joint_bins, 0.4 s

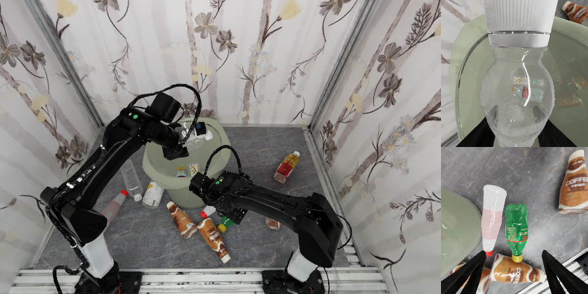R joints 56 94 75 -69 22 93, 218 -96 125, 32 -20 -93, -61 -79 -3, 83. L joints -31 104 119 -74 7 44, 358 65 288, 38 -35 -86, -92 -26 -30, 51. Camera -128 -40 869, 64 -3 -77, -1 -100 2

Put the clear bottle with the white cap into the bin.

128 128 128 128 129 128 237 126 149 108 133 110 134 30
